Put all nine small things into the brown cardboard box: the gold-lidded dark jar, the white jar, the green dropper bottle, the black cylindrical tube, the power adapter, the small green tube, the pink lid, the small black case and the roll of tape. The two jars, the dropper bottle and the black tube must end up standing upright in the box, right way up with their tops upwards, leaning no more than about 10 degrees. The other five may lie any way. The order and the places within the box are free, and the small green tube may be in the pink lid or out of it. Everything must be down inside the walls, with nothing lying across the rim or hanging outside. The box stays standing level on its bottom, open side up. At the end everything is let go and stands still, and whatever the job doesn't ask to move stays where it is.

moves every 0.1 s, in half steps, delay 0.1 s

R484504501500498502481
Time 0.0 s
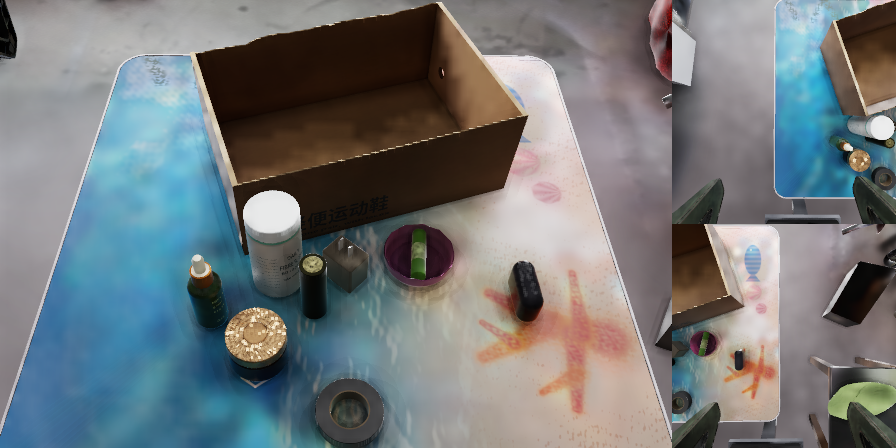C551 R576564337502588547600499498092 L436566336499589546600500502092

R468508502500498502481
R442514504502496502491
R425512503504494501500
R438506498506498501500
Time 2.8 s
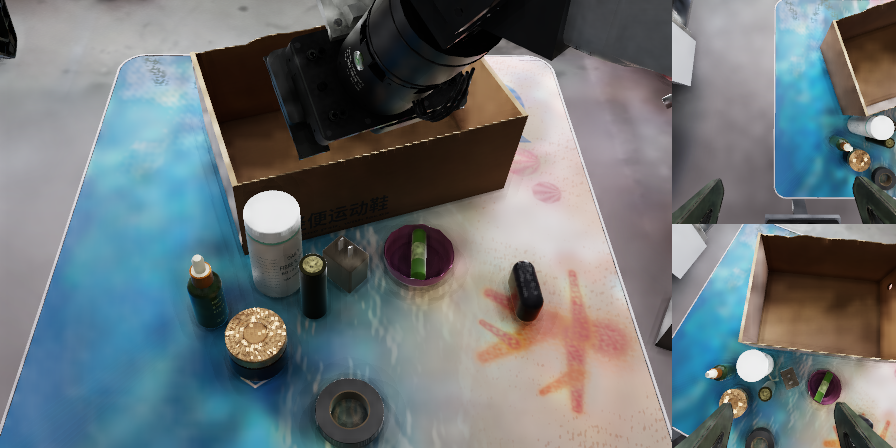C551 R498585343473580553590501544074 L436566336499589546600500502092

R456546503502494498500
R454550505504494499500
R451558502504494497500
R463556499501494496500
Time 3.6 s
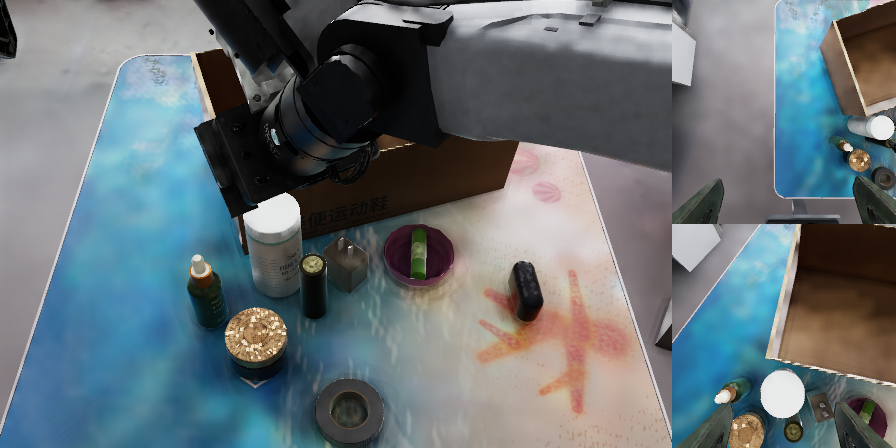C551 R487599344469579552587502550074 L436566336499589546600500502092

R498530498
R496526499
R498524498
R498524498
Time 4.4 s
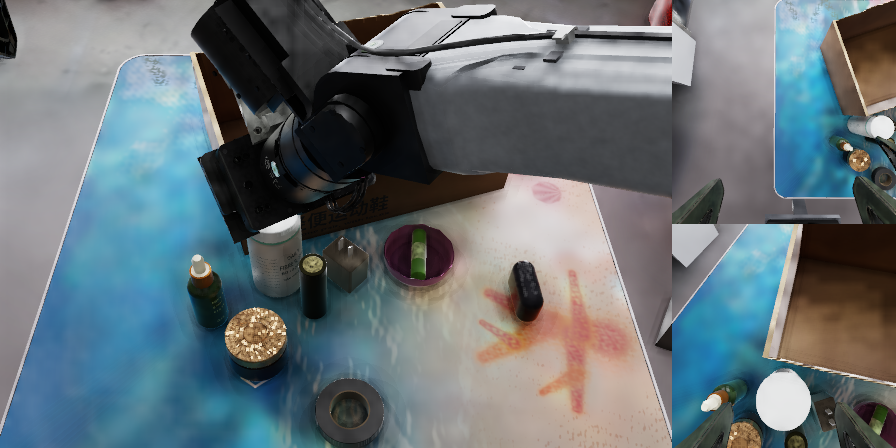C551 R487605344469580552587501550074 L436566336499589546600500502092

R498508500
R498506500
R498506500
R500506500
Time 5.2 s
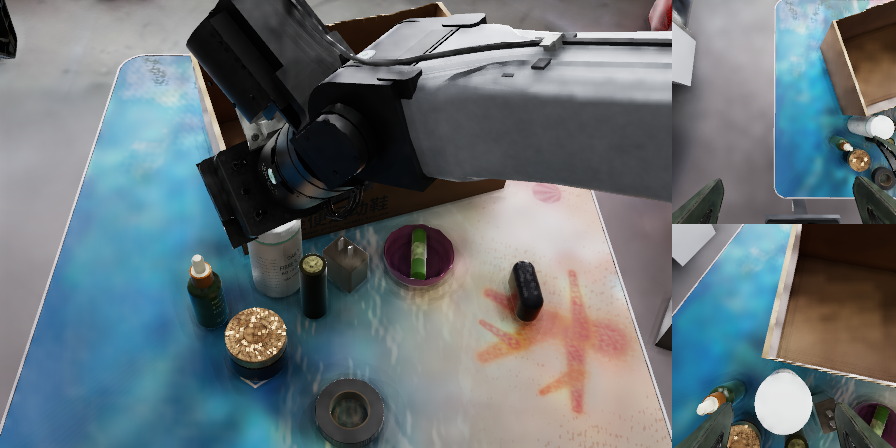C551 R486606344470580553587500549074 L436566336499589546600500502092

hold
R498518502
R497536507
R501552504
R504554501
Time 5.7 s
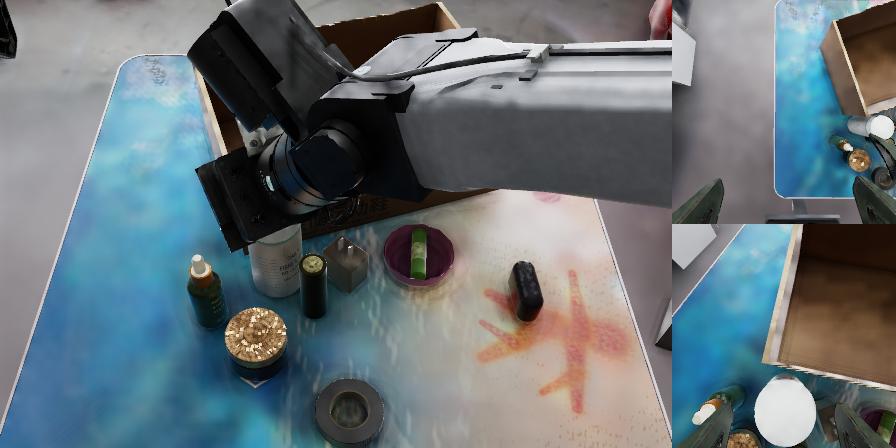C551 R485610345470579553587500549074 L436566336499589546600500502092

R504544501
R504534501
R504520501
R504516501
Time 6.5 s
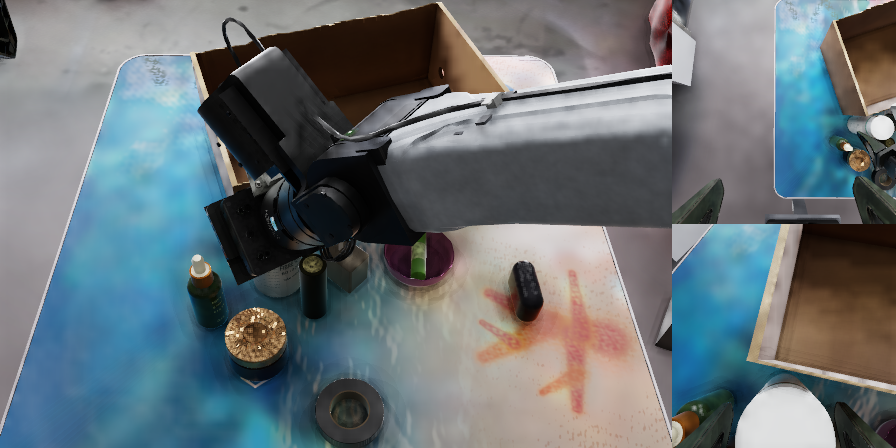C551 R486620345470579553587500549074 L436566336499589546600500502092

R503512504
R503512504
R503508504
R505506503
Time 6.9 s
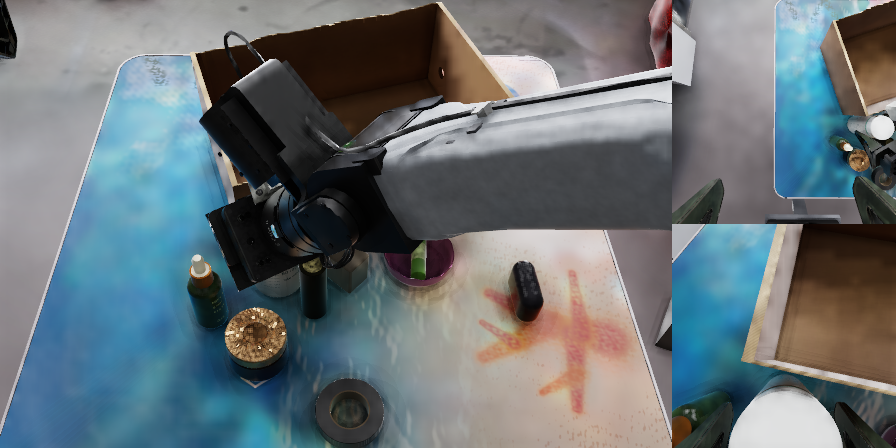C551 R486622345470580553587500549074 L436566336499589546600500502092

R503502504
R503500504
R503500504
R503500504
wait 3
R500500500500498500462 L500500500500500500460
R500500498500498500462 L500500500500500500460
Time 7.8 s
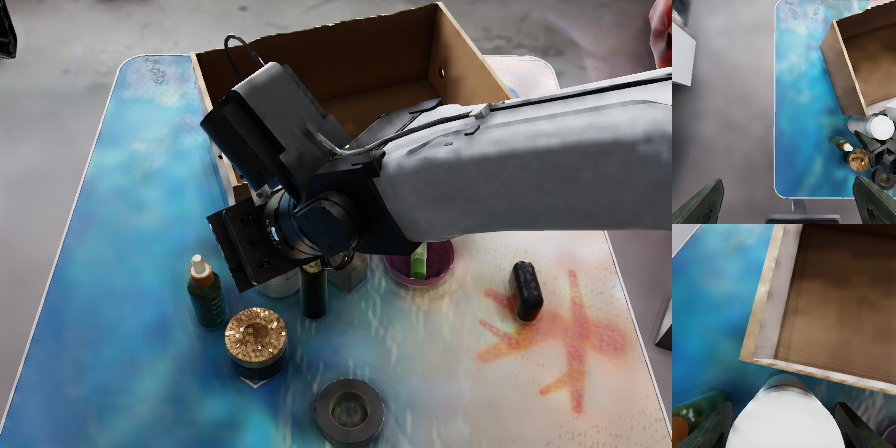C551 R486622345470580553587500549053 L436566336499589546600500502072

R500500498500498500483 L500500500500500500476
R500500500500498500486 L500500500500500500494
R500500498500498500486
R500500498500498500486
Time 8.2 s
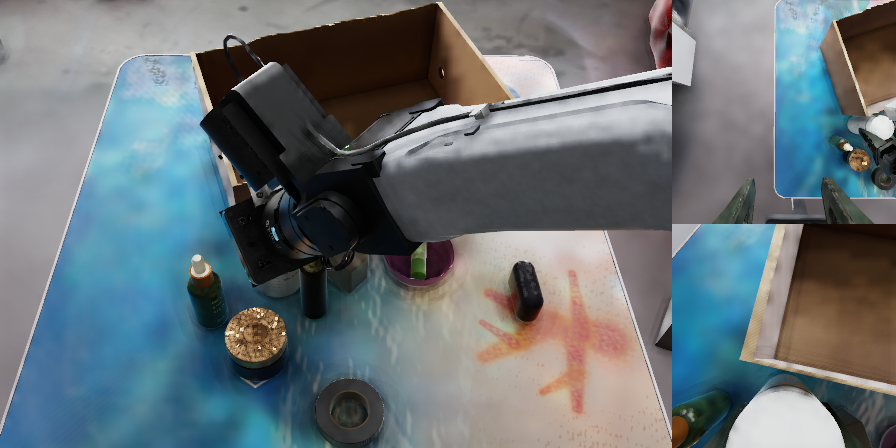C551 R486622345470580553587500550050 L436566336499589546600500502048

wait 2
R493472505503500505490
R486442511508500511490
R482436514509500513490
R484414511509500513490 L508506500
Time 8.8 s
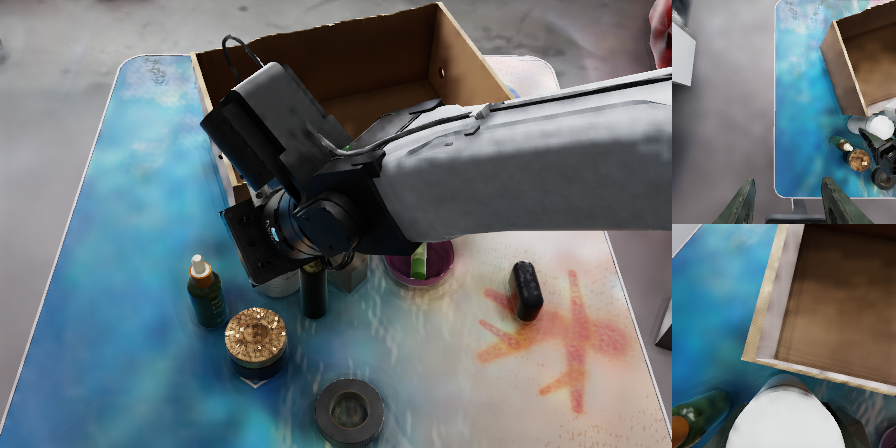C551 R486622344470580552586499550050 L436566336499589546600500502048

R484392513511500514490 L516512499500502500500
R485364515513500516490 L530520498502506500500
R485348515514502518490 L538520498504506501500
R487360515514502518490 L534512495506504501500
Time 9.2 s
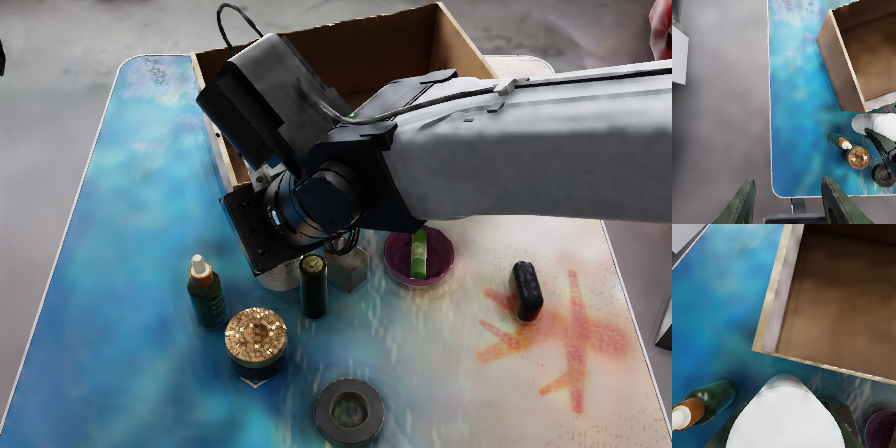C551 R486613343471581551586499551050 L440572336501590543600500497048

R496364511513506516490 L536512495508504500500
R507366507511510512490 L540518496508506500500
R509364506511512512490 L544522495506508499500
R520358518513516514490 L544522495506510499500
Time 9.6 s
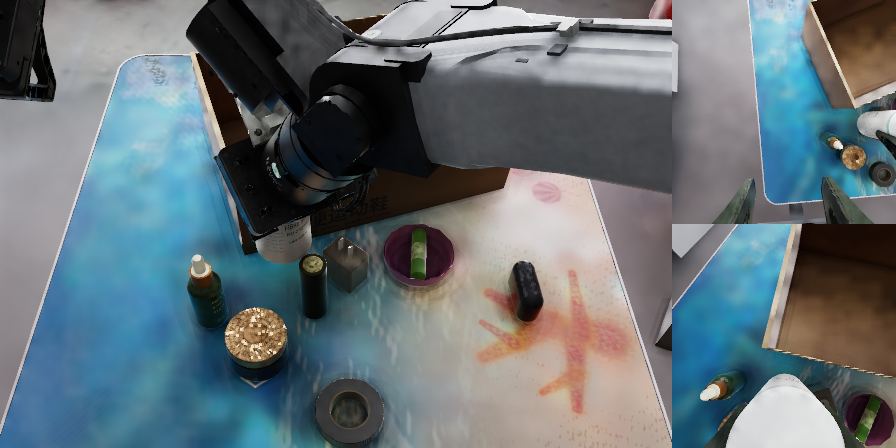C551 R488601342472582550586499550050 L447576336504590544600500491048

R536362527513522514490 L546524495506510499500
R546370534513524512490 L544522495506510499500
R549388553515526511490 L542522496506510499500
R551404569515526511490 L542520498508512498500
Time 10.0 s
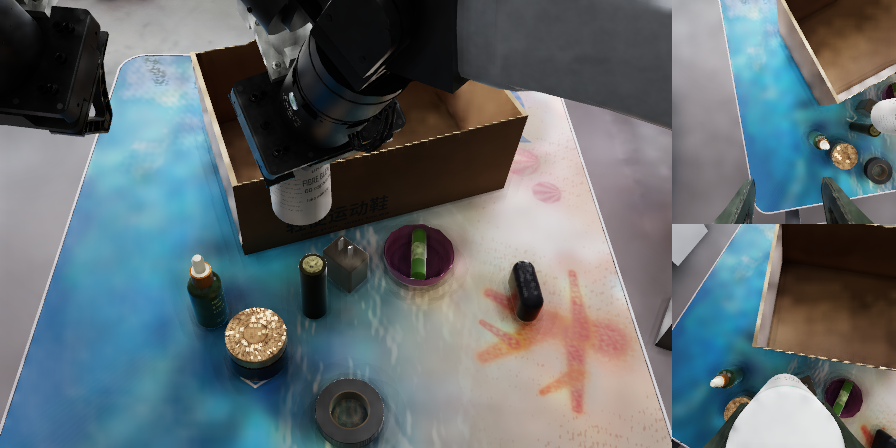C551 R494589345476582551590500543050 L455582335508589544598500482048

R555418579514526507490 L544522495508512498500
R537438560511518506490 L530510496506508499500
R527458562509516502490 L528510496506508499500
R528470570506518501490 L533514500508510498500
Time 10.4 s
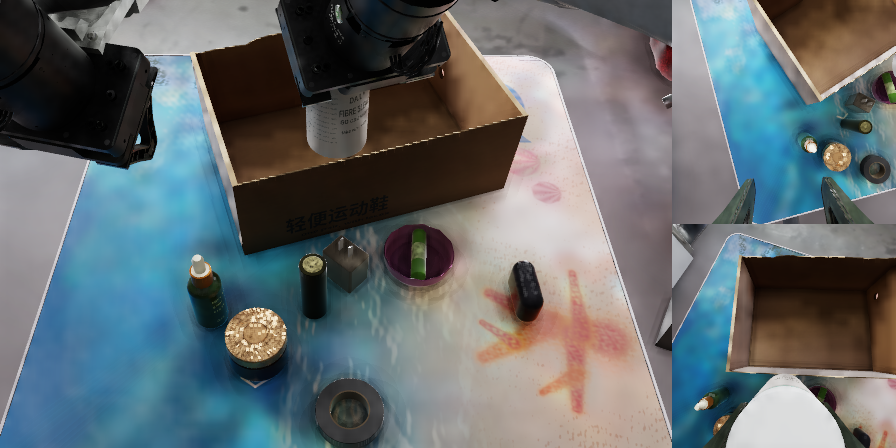C551 R501582355480580556594501533050 L461587335512589544597500475048

R536470587506522501490 L542522498506512499500
R528468568507516503490 L532512496506508499500
R526468566507516503490 L530512498506508499500
R525470573507516503490 L533514500508510498500
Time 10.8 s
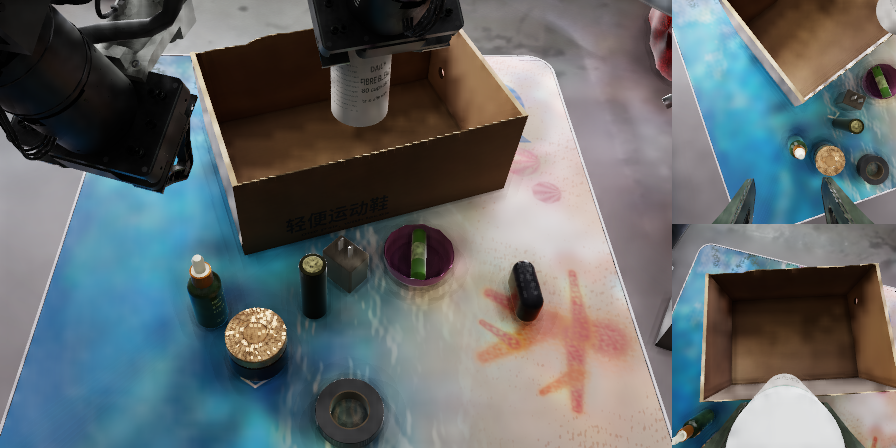C551 R506583366486581556597500524050 L467591334515589544595500467048

R530474588509520502490 L540520498505512497500
R524478569506516501490 L530512498505510497500
R524480567506516501490 L532512498505508497500
R525476574509518502490 L536516499505510497500
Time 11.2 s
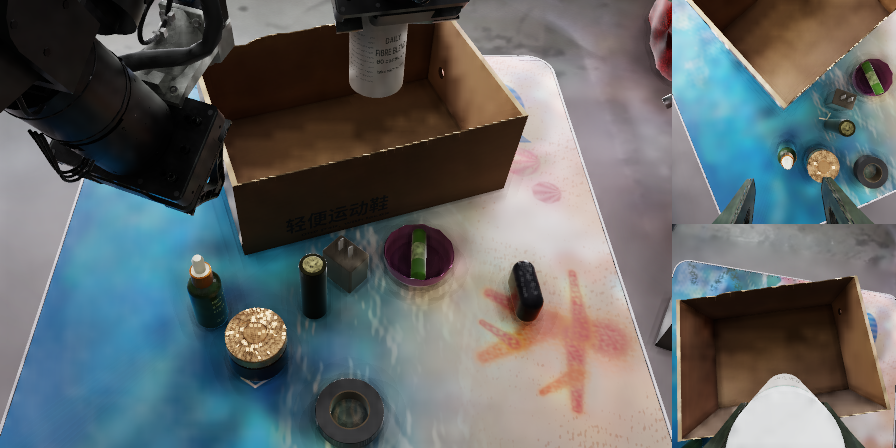C551 R510584377491582557599499516050 L473596334519588544592500460048

R532478587511522502490 L544522497504514497500
R530480567508518500490 L531516500504508499500
R529488565508518500490 L533520500502508500500
R529490572508520500490 L537524501502510500500
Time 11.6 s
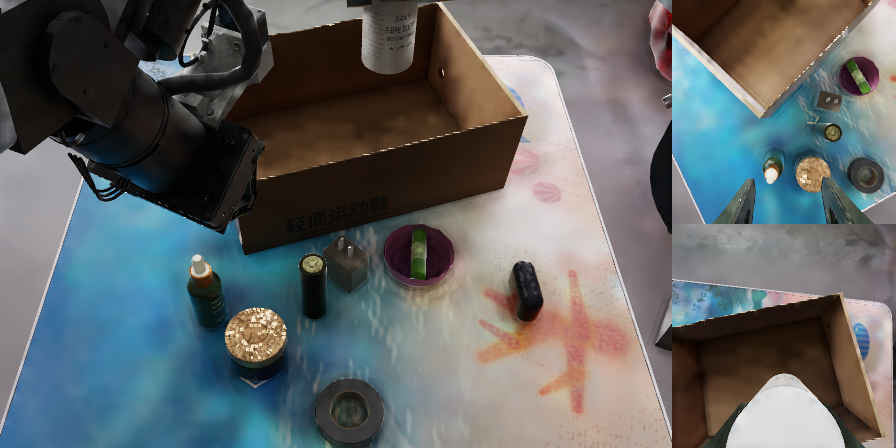C551 R514587388495582557600499510050 L479599334522587543589500454048

R535494585511522502490 L543530500502512498500
R531494565508520500490 L531522500502508498500
R532506559508518500490 L532524498500506498500
R528510558510518500490 L539524500502506498500
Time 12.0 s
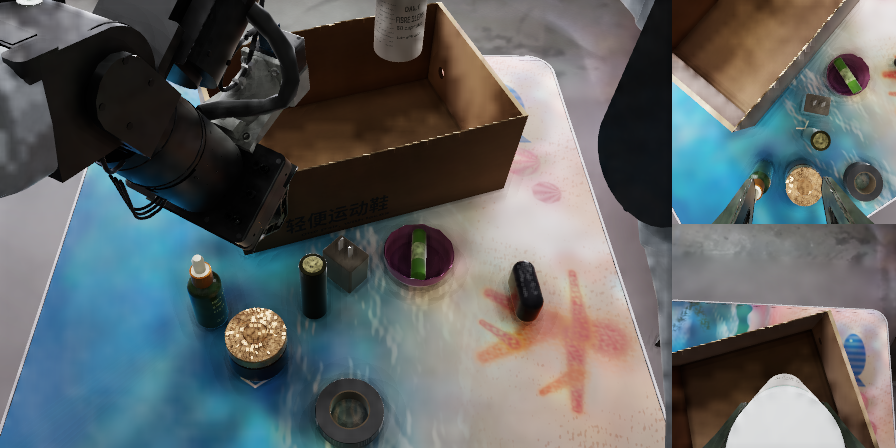C551 R518592398499582557600499503050 L485604334526587542585500448048

R529516562510518500490 L541528500502508498500
R527514554510518500490 L530524498
R522510540510516500490 L524518499500502500500
R516502527513512502490 L523514502502502500500
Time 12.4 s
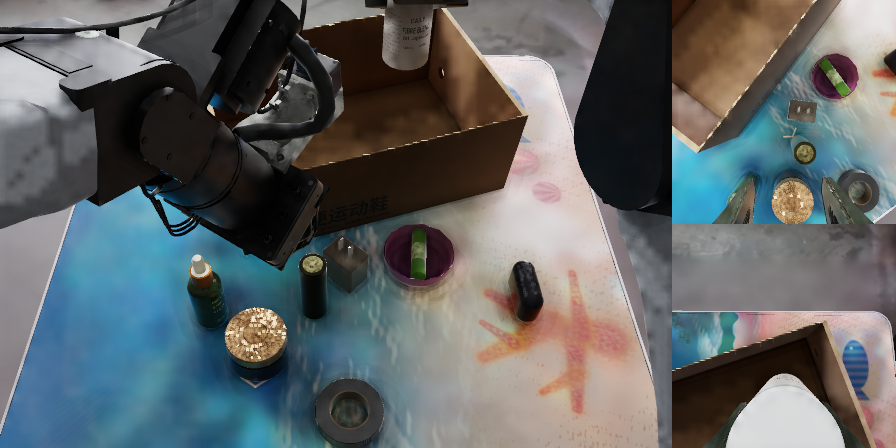C551 R520599405502582557600499498050 L491608333528587541582500443048

R514504518510512500490 L521512502
R518514507504510497490 L516510501
R518502507506510499490 L513508502500500500500
R516496509506510499490 L511506504
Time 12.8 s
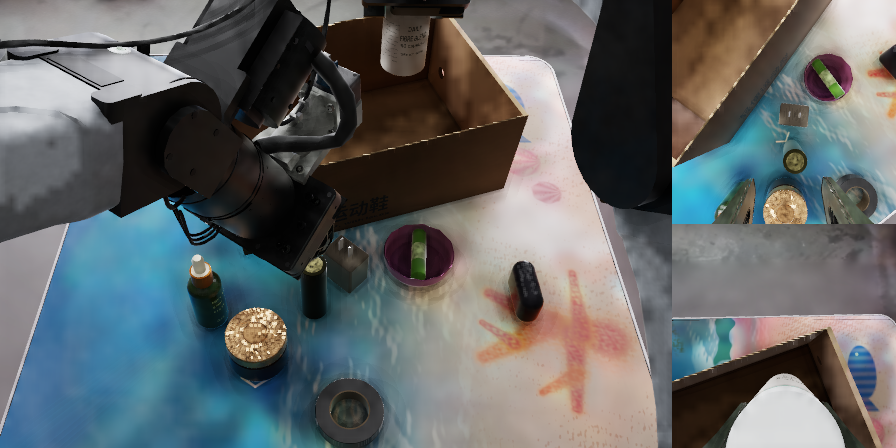C551 R520603406502581559600500497050 L493610333529587541581500442048

R518496507506510499490 L511506504
R516494509506510499490 L513504504
R517498505506510499490 L513504504502500498500
R516494507506510499490 L511504502
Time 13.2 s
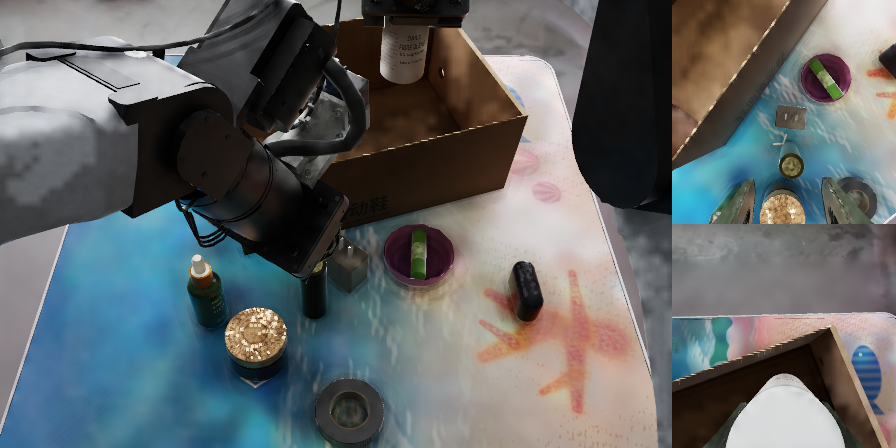C551 R520606406502581558600500497050 L495611333529587540581500441048

R517488505506510499490 L509504502
R516478507508508498490 L506502501
R516478507508508498490 L504500501
R516474507508508498490 L504500501
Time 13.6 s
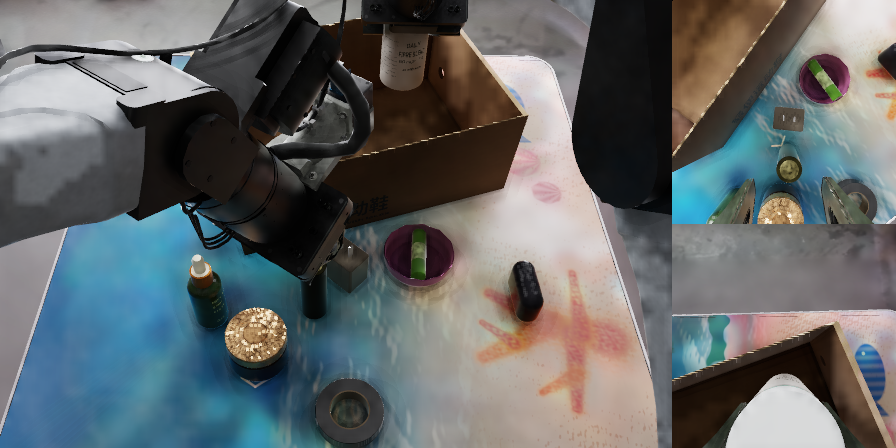C551 R520608406502582558600500496050 L495612333529587540581500441048

R516472507508508498490 L504498501
R514472507508508498490
R507474507506506501490
R503474505506504501490
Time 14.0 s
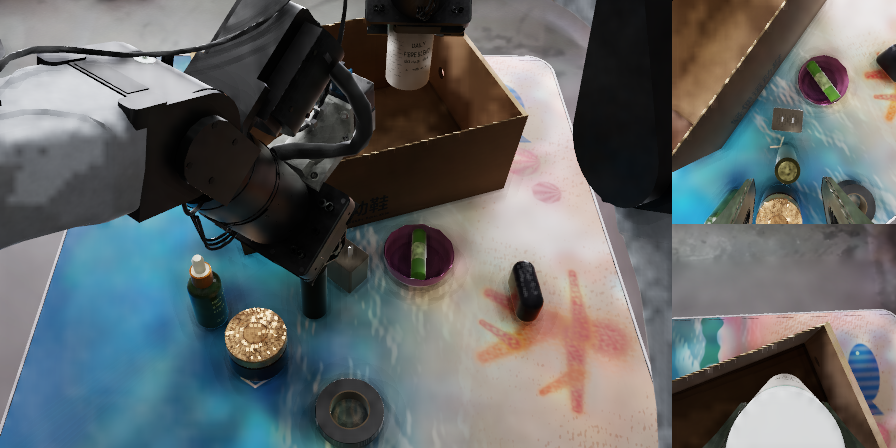C551 R522608406505581558600498493050 L496612333529587540581500441048

R501476504507502503490
R499476504
R496478503
R498480500
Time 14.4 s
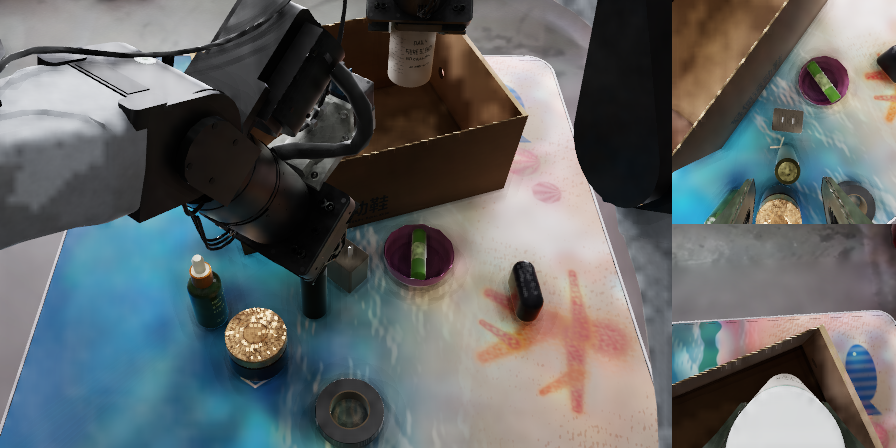C551 R522607407506580559600499492050 L496612333529587541581500442048

R498486500
R498492502
hold
hold
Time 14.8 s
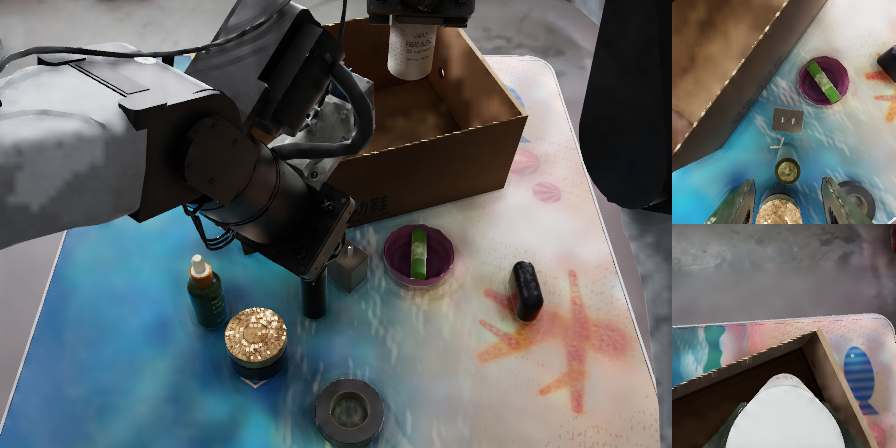C551 R522605407505580560600499492050 L496612333529587541581500442048

hold
R497518507 L500516502
R496536511 L500532502
R496558509 L500548498
R498580502491498496490 L497550496
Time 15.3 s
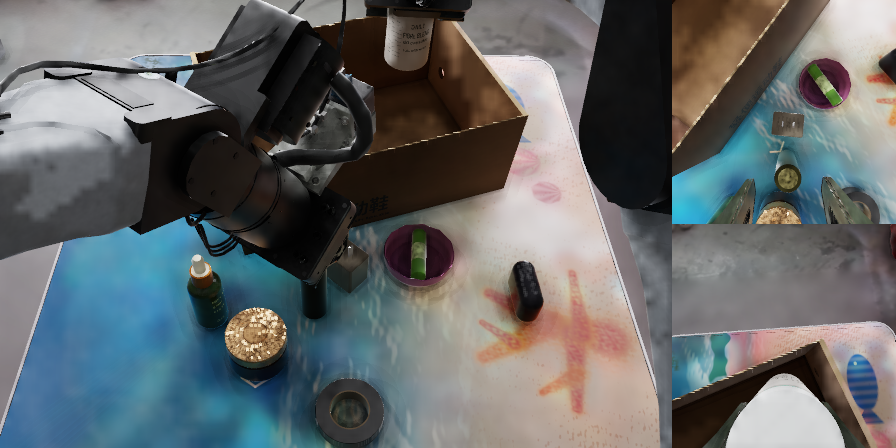C551 R521602410503575566600503492050 L496615334530586542581500442048

R503600493485498495490 L497544496
R502604491482498493490 L498536498
R504600489482498493490 L500524498
R504600489482498493490 L500520498
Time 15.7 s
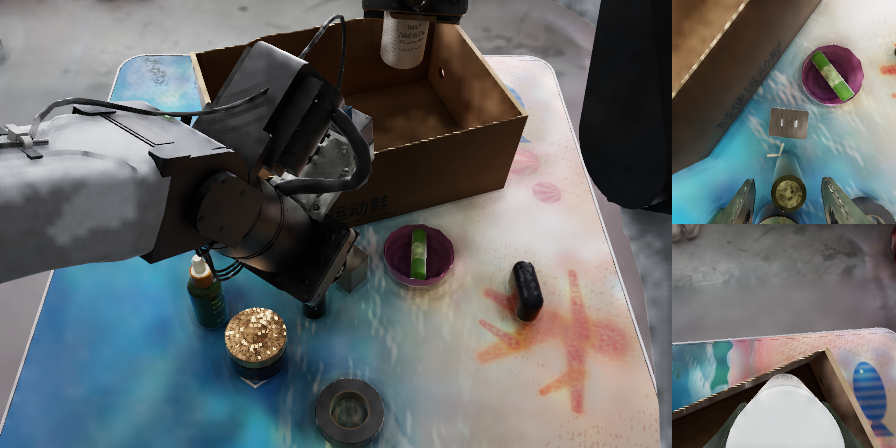C551 R521605411503574567600503492050 L496621334530586541581500442048

R504604487480498492490 L500516500
R503604485480498492490 L498518498
R504606487480498492490 L498520498
R505604485480498492490 L498516498
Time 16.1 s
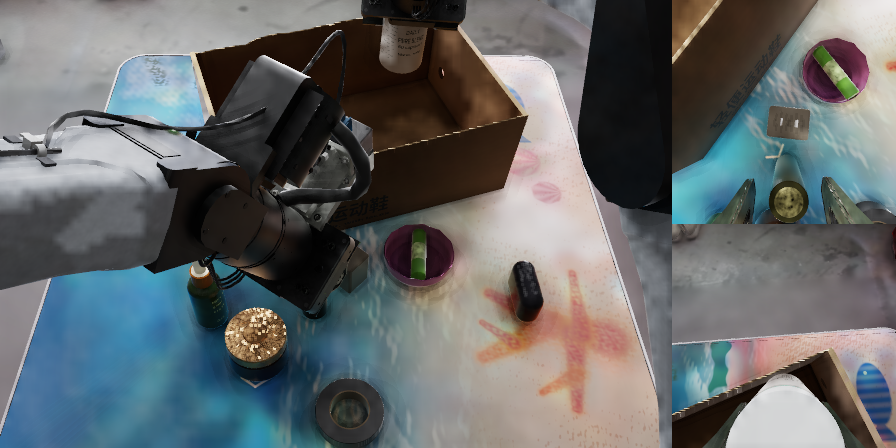C551 R521607411503574567600503492050 L496624334530586541581500442048

R505604485480498492490 L498516498
R505602485480498494490 L498516500
R505598485480498494490 L498512500
R505594485480498492490 L498508498
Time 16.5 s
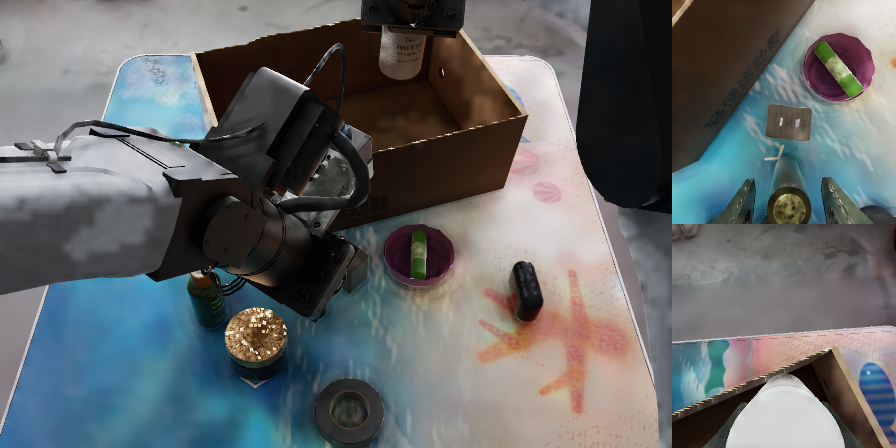C551 R521609412503574567600503492050 L496626334530586541581500442048

R505592485480498494490
R503590485482498493490
R503588483482498493490
R505588483480498494490
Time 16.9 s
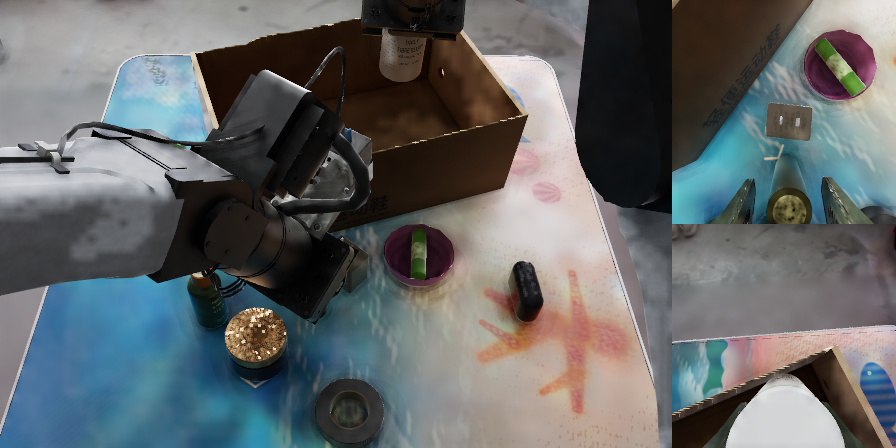C551 R521611411503575566600503492050 L496626333530586541581500442048

R503574485482498493490
R502546489489498496490
R501516494
hold
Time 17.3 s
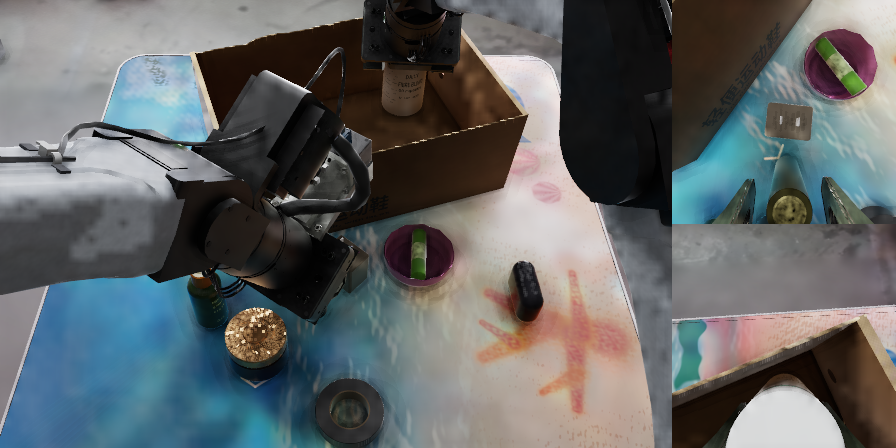C551 R522621410505580560600499492050 L496626333529586541581500442048

R498494500
R498494500
R498494500
R498494500
R498494500
R498494500
R498496500
R498494500
R498496500
R498496500
R498496500
R498496500
R498496500
R498496500
R498496500
R498496500500500500515 L500500500502500500462
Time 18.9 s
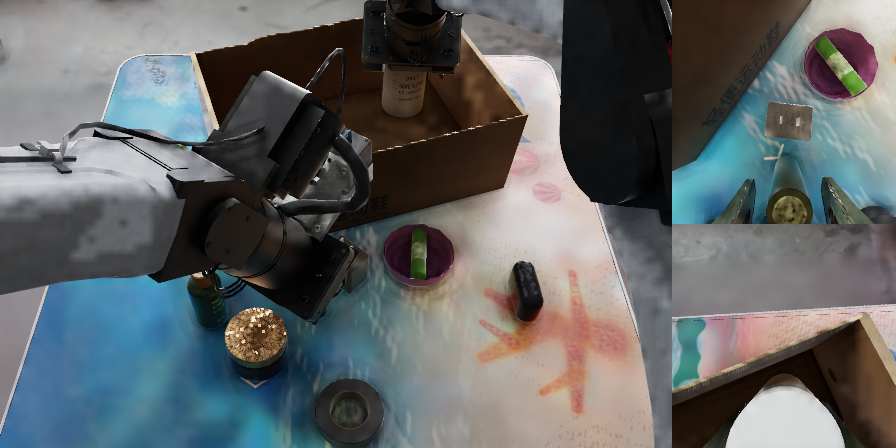C551 R522621410505580560600499492050 L496626333529587541581500442048

R498496500500500500515 L500500500500500500462
R498494502502500502511 L500500502500500500482
R499492506 L502498502502500500486
R499492506 L502498502502500500486
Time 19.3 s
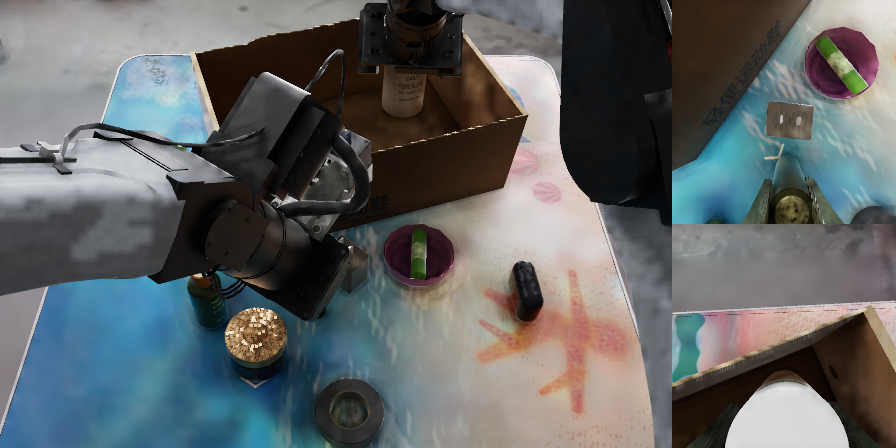C551 R522622409505580559600499493064 L496626333529587541581500442024

R501494504 L500498502500500500486
R496452511511502504500 L506474509505500497490
R494410520518502507500 L514450518511500492490
R495390517518502507500 L512430518511498492490
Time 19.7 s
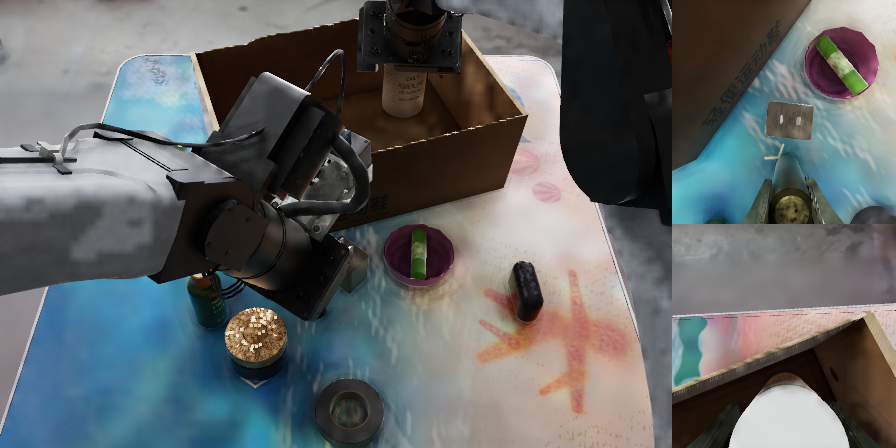C551 R521620410504579561600500493064 L496626333529587541581500442024

R498384509515502505500 L512412518511496492490
R500382492511494504500 L513384524514490489490
R500386482509488502500 L509368525514482489490
R500400461506478501500 L504366530512474489490
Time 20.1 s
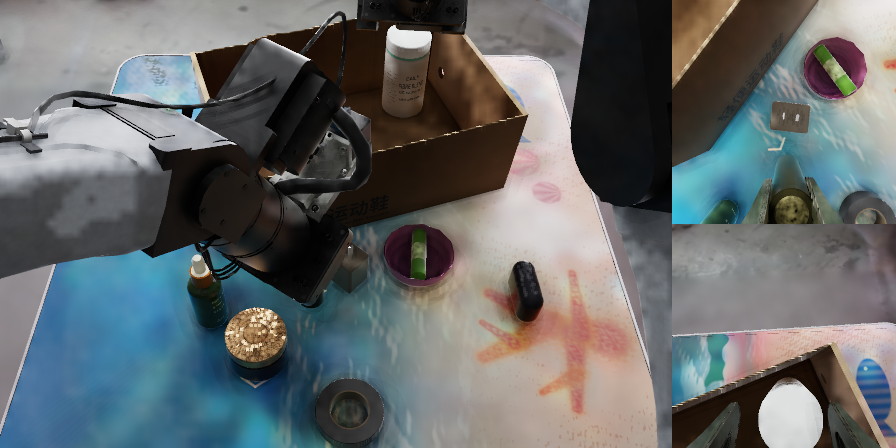C551 R521605410502577564600502495064 L495616333527588540583500444024

R500414447504472499500 L499368537512468489490
R502440440500472498500 L497386537513470491490
R504472428495468495500 L489396547511466492490
R504498418491462494500 L483406557507462495490
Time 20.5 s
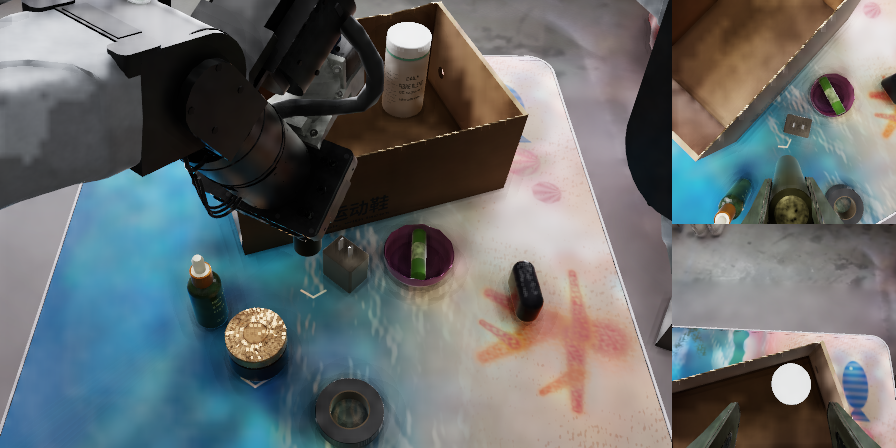C551 R521590402493574567600502508064 L494601337522586545589501455024

R502506428491466494500 L485422556505466495490
R500498429493462495500 L477432570505462497490
R498496421495460497500 L473440577505458497490
R500500431495464497500 L476446572505464497490
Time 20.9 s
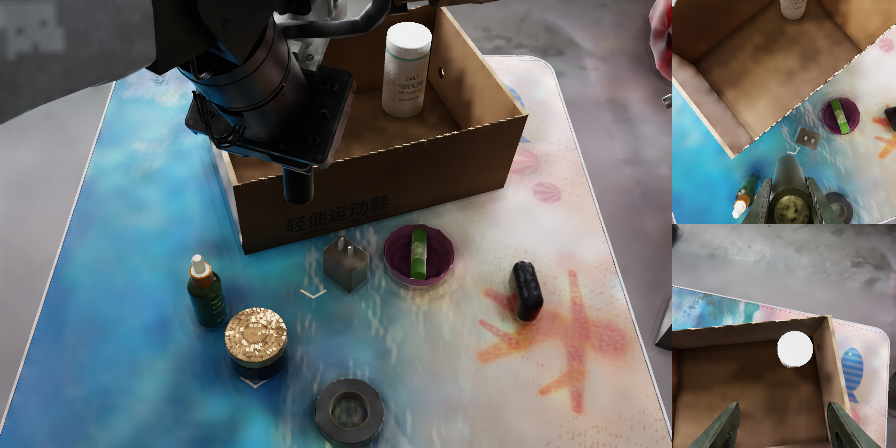C551 R521590390484577561597500526064 L492593346514587547596501471024

R500502429496462499500 L474454575505462497490
R499508423496460499500 L471456581505460497490
R498514431494464499500 L474460575507464496490
R496516429496462499500 L472468575508462498490
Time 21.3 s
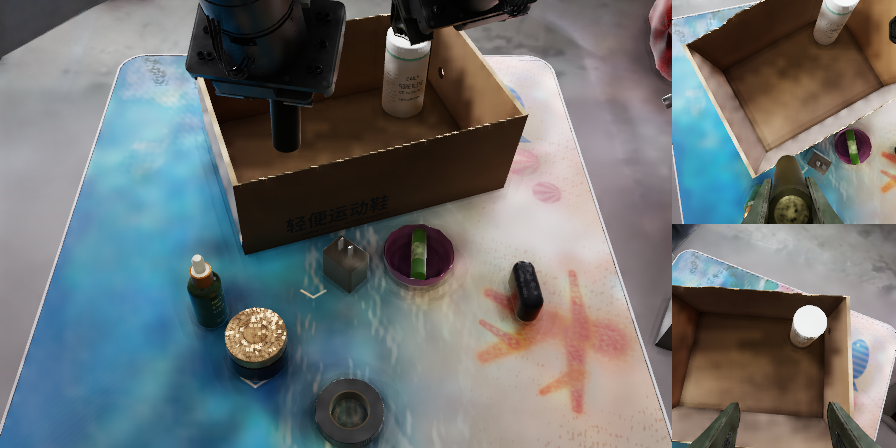C551 R522589380474578557591499542064 L489590357505588548599501487024

R499524423494460499500 L471472579506462499490
R500528427494464499500 L473472577508464498490
R500528429496462499500 L469480580508464498490
R499534425496460501500 L468480582508462498490
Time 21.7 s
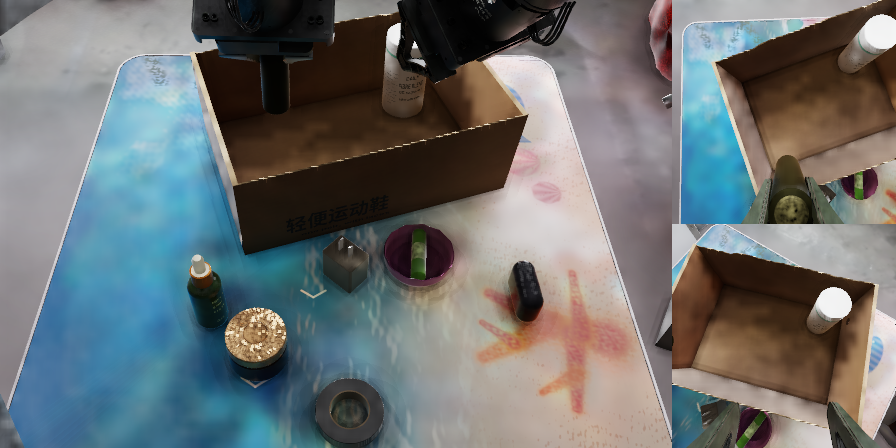C551 R522591370465579551582499557064 L486590367496588547600503503024

R500536429496462501500 L470480582508464498490
R497542433498462500500 L468494582508464498490
R495550436498462502500 L470502582508464498490
R497556433496462501500 L468508582508464498490
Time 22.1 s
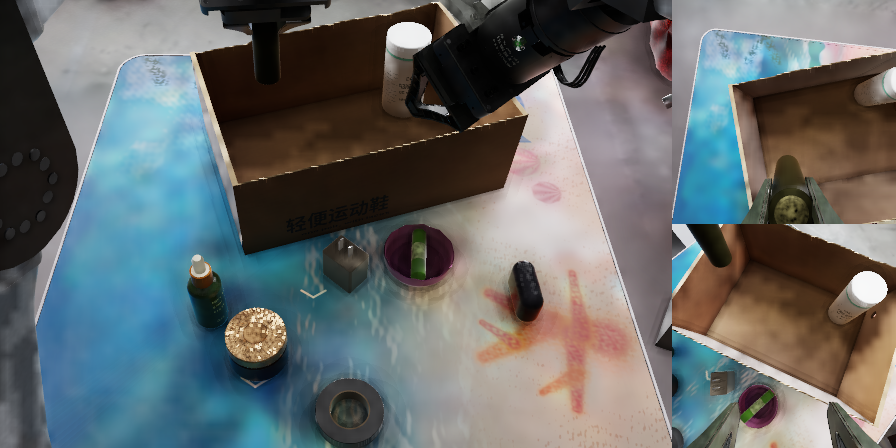C551 R522596360457579544571499571064 L483591380489588547598503519024

R496570438496462501500 L468524574508466498490
R493574446498462502500 L470534563508468498490
R492576449496464503500 L474534554508472498490
R493560456495472503500 L480518543508478500490
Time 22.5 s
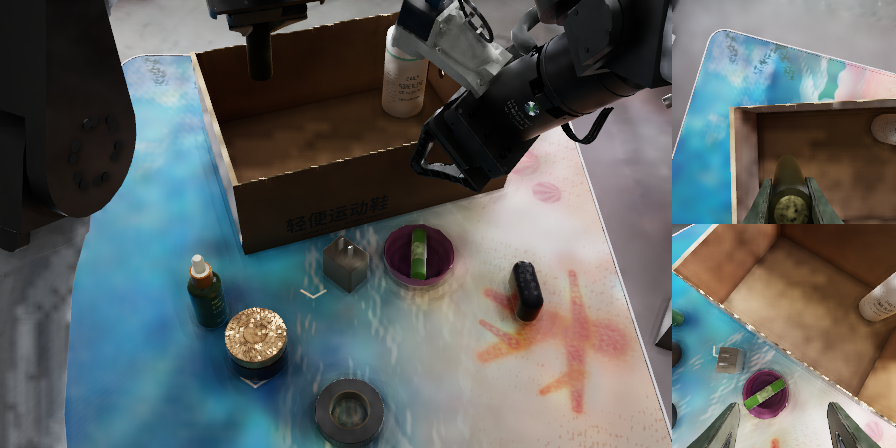C551 R522606353451580536558499582064 L480601389482588544595503532024

R491552467496476503500 L484510530510482500490
R491550475496480503500 L487504525512486500490
R493554477492484502500 L485508517510488500490
R495556476490486502500 L482520504502490502490
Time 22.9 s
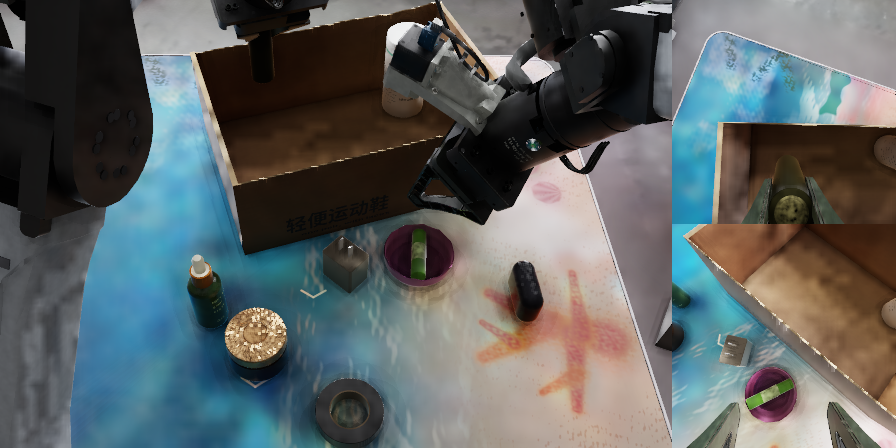C551 R521610351447578533549496587064 L480604393481587546593501537024

R496556478488490500500 L482518502500492502490
R498552478488492500500 L484508503502492502490
R498550478488492502500 L485506505502492502490
R498550478488492502500 L484508503502492502490
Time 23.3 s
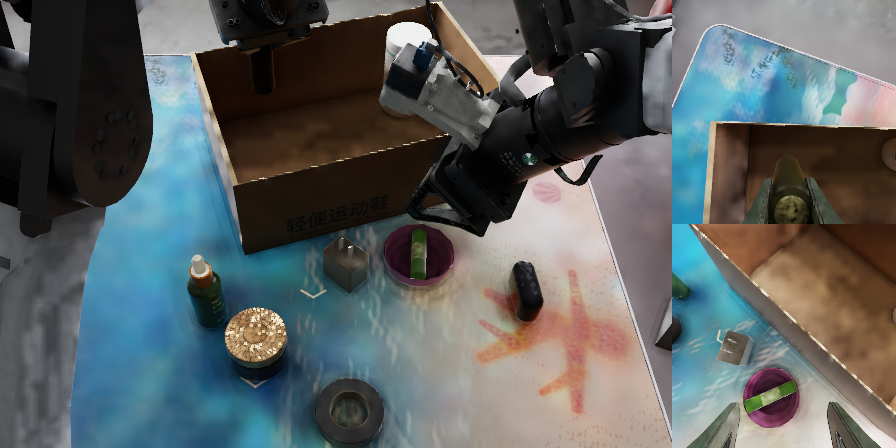C551 R521613351446578532546496589064 L480607393480587545593502538024

R498552478488492500500 L485512505502494502490
R498548478488494500500 L484512503502494502490
R498540478488496500500 L484504503502494502490
R498536478488496500500 L484496503502494502490
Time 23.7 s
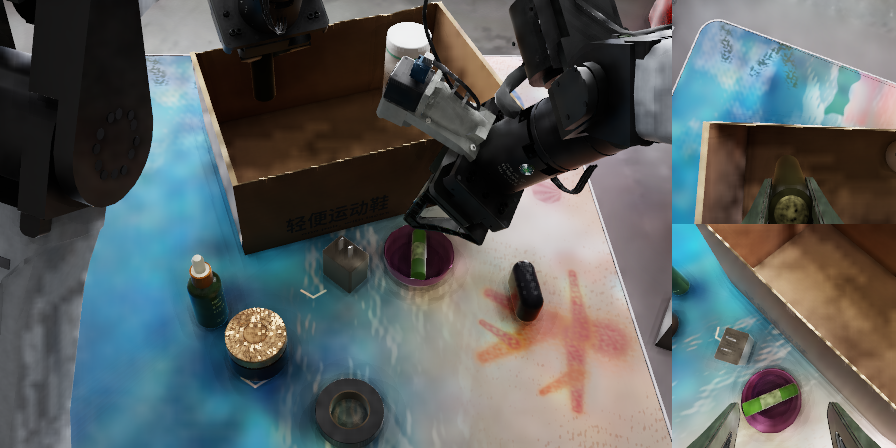C551 R520616351446578530544496590064 L480610393480587545593502538024

R498534480488496502500 L485492505504494501490
R498534480488498502500 L485492505504494501490
R498534478486498501500 L484492503502494502490
R500526482488498500500 L486490503502494502490
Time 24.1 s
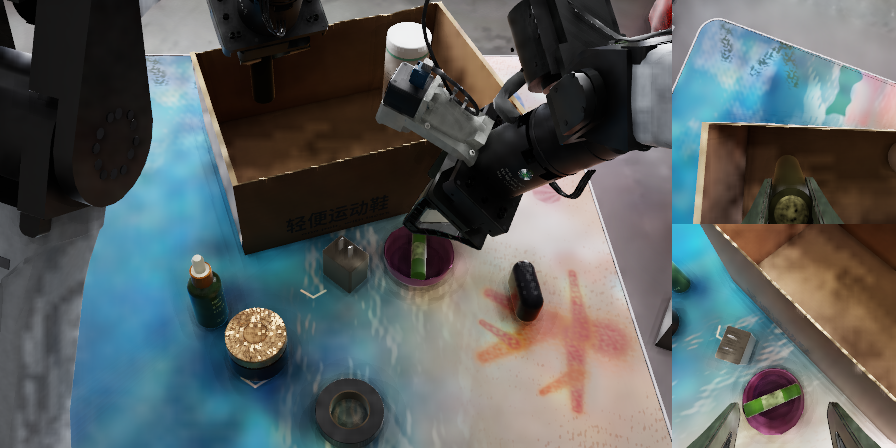C551 R520618350445579528543498590064 L479610393479587545592502539024

R500512490494500501500 L490490502
R500506492 L496492501
R501504496 L498492500
L500492500
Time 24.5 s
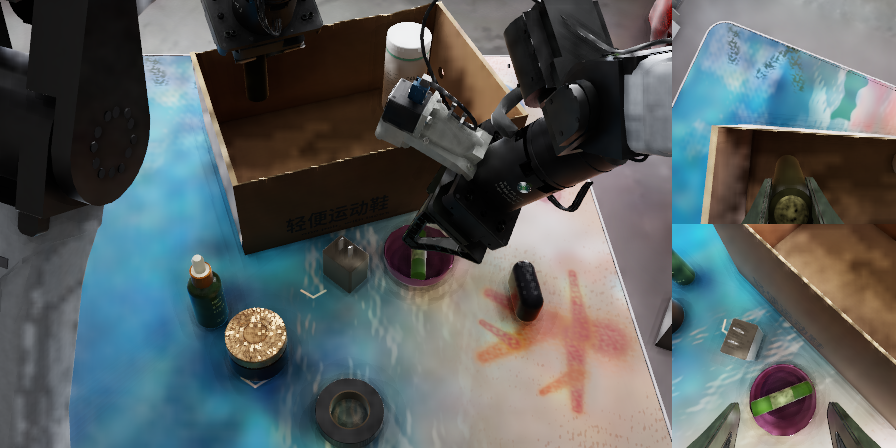C551 R520620348445579525543501590064 L478610393478586545591502540024

L500492500
L500492502
L500492502
L502492502
L502492502
L500492502
L500492502
L500492502
L500492502
L500494502
L502492502
L500494502
L502494502
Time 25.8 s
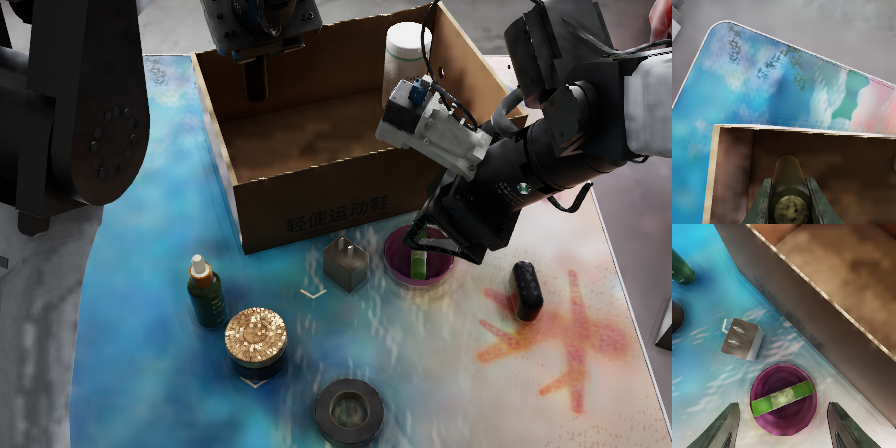C551 R520620348445579526543501590064 L478610393478587545591502541024

hold
hold
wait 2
R500498500500500500527
R500498500500500500527
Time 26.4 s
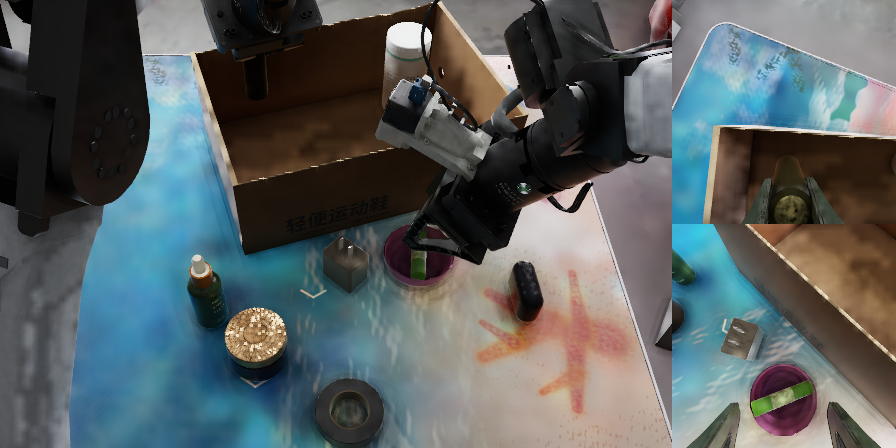C551 R520620348445579526543501590078 L478610393478586545591502541024

R500498500500500500512
hold
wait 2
R500516500 L503516505
R500532500 L504534511
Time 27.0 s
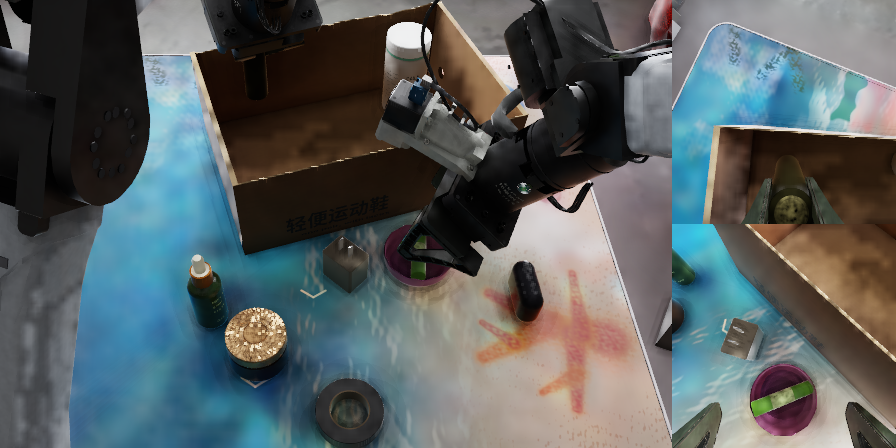C551 R520620348445579526543500590090 L478610393478586545591502541024

R500548498 L505552513
R501558494494500499500 L501568506
R502558491491500498500 L499586496489500504490
R500550492493500497500 L496592493487500505490
